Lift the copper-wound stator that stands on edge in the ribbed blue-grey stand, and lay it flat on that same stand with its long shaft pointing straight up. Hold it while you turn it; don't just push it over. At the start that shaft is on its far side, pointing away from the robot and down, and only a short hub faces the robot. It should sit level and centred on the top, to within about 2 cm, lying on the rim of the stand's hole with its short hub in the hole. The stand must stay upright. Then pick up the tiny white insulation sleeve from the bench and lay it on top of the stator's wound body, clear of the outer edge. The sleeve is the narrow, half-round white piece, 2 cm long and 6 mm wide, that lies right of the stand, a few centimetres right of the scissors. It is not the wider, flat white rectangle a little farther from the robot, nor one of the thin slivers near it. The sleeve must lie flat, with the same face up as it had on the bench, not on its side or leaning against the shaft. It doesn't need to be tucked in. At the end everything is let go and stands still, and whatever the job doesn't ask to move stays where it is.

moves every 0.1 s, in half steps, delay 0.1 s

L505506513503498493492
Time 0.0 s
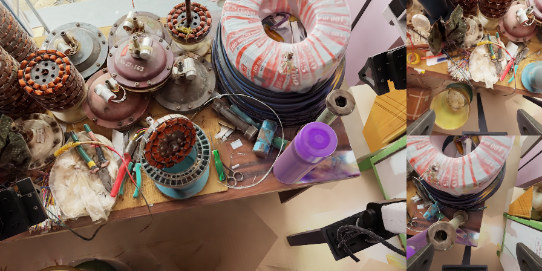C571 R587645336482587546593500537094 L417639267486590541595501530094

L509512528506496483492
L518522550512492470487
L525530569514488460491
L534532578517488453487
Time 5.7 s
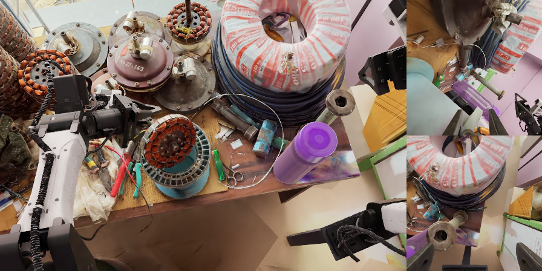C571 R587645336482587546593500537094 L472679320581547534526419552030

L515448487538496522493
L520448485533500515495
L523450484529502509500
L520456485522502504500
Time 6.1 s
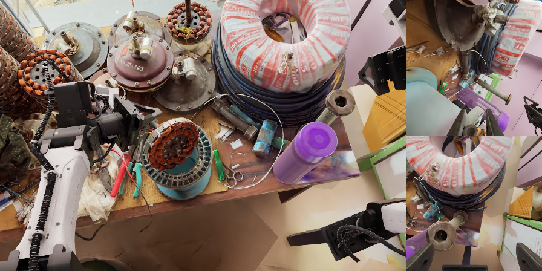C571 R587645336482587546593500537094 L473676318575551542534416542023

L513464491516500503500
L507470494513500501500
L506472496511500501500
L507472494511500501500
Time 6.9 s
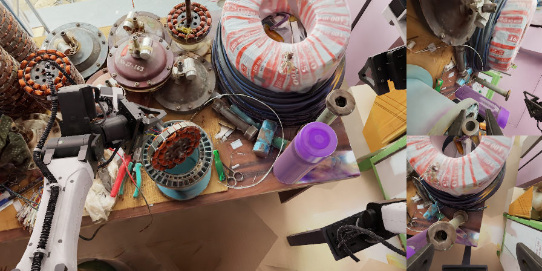C571 R587645336482587546593500537094 L475673316575549544535414537023

L495494506
L493496506
L495498506
L495498506
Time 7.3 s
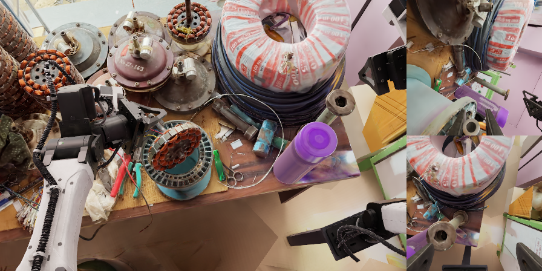C571 R587645336482587546593500537094 L475672317575549544535414536023

L494498504
L494498504
L495498502
hold
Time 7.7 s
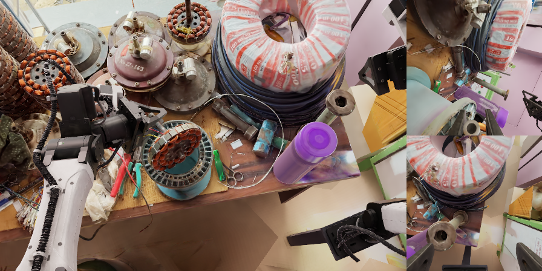C571 R587645336482587546593500537094 L475672317575549545535413535023

L499500502501500503477
L499500502501500503477
L500496500498500499486
L502492501500500496487
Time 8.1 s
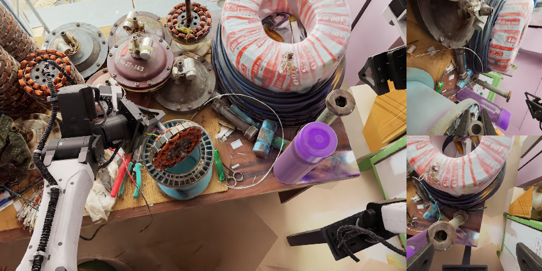C571 R587645336482587546593500537094 L475673317574550545537414535013

L503492499499502497487
L504492500
L504492500
L503492499
L503492499
L503492499
L503492499
L503492499
L503492499
L504494500
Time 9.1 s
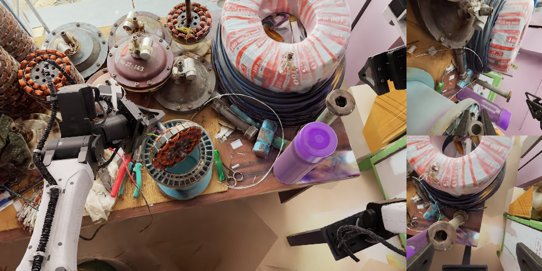C571 R587645336482587546593500537094 L475673317574551545537414535013

L504494500
L511470501505504489490
L518446500508506482490
L524414500516510474490
L531380499523512469490
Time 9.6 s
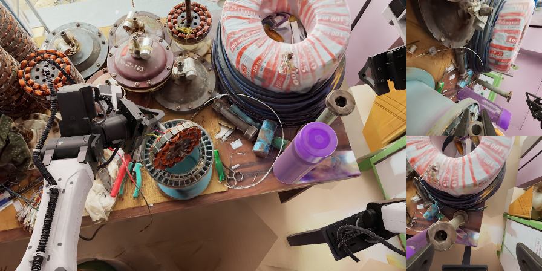C571 R587645336482587546593500537094 L475672317574550545537414535013

L530346501538514467490
L526320501550514468490
L521338497547512475490
L515336492556510480490
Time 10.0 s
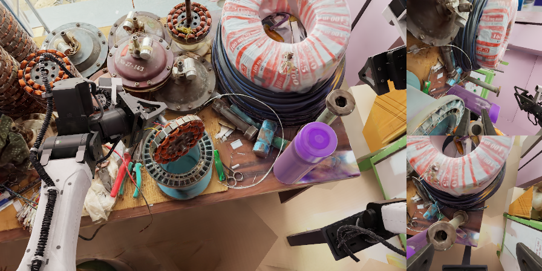C571 R587645336482587546593500537094 L477663319579540547530408526013

L509338491561508482490
L503350488567506485490
L499368484568504487490
L499392479565502493490
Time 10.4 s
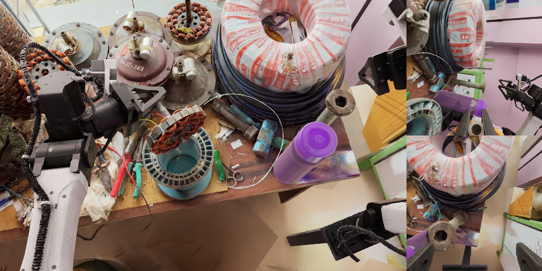C571 R587645336482587546593500537094 L478651321581527552527404507013

L498406481563502496490
L494408484564498499490
L492404483568496501490
L491400481571496504490
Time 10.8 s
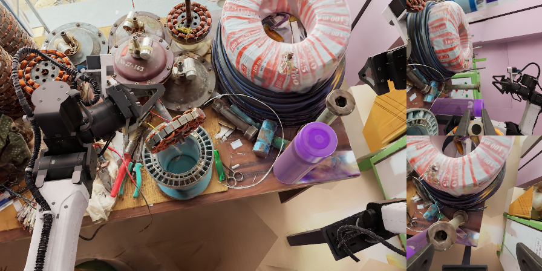C571 R587645336482587546593500537094 L478647321583514555526405485013

L492398479572494507490
L492398479573494510490
L491400476575492510490
L490406478576490513490
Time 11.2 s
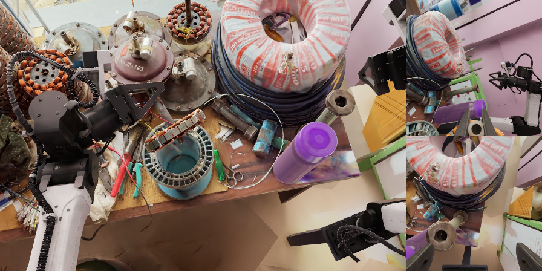C571 R587645336482587546593500537094 L478643321584505554527411464013

L489410477576488516490
L489412477576486518490
L489414477576484518490
L489420477576482518490
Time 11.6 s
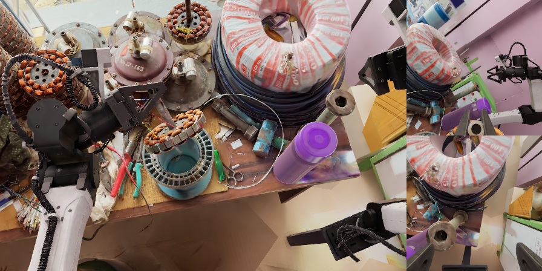C571 R587645336482587546593500537094 L479639320587499550531423444013

L489422477576480518490
L490424478577478520490
L490424478577478520490
L493426477578476521490
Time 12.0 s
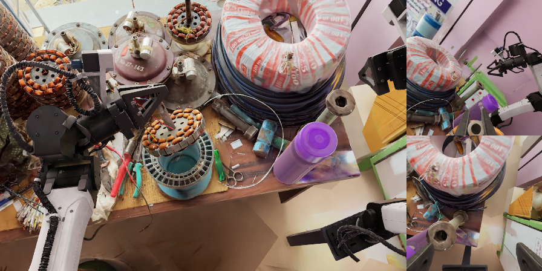C571 R587645336482587546593500537094 L480637319588496547535440428013

L494428475578476521490
L497432474580476522490
L497432474580476522490
L499434473582476523490
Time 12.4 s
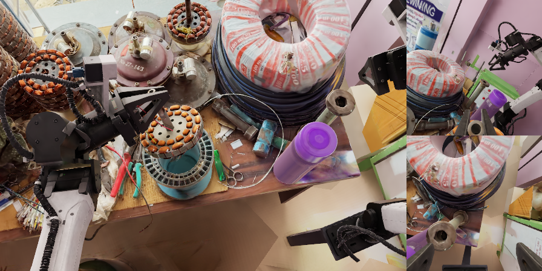C571 R587645336482587546593500537094 L480636317589496545539460417013

L504434473584476524490
L505436471586474524490
L507436470587474525490
L505438471586474524490
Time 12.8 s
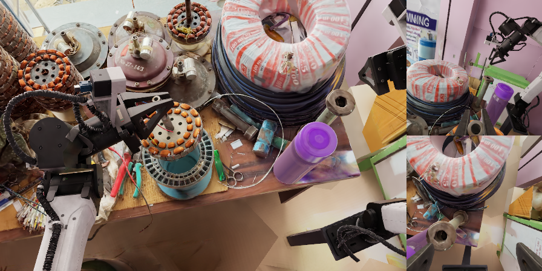C571 R587645336482587546593500537094 L482635315591497542541483411013

L504438473586474524490
L501436474581474520490
L501434474578474517490
L497450483568474510490
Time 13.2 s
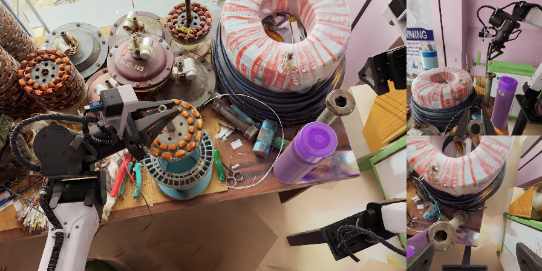C571 R587645336482587546593500537094 L484634312591497541541502409013

L493466490559474506490
L490474498552474502490
L488474501550474501490
L488478507546474501490
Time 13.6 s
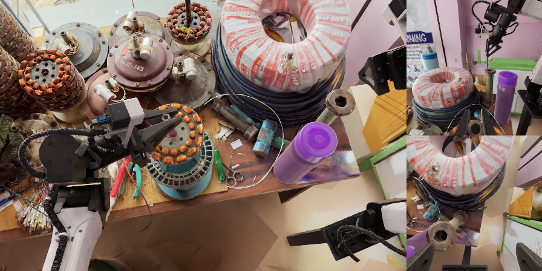C571 R587645336482587546593500537094 L485638310592498540540508409013

L488488512544474501490
L489512519530476501490
L489528524520476500490
L489524524518476500490
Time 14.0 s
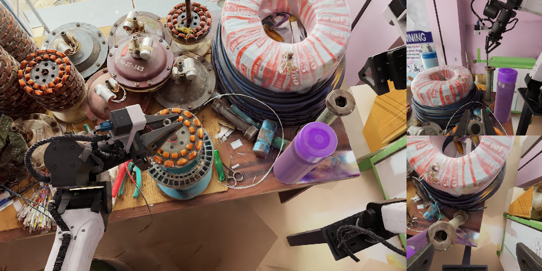C571 R587645336482587546593500537094 L485644310592499540540506409013

L489520519517476501490
L489512519519476502490
L490510517519476502490
L491512520517476501490
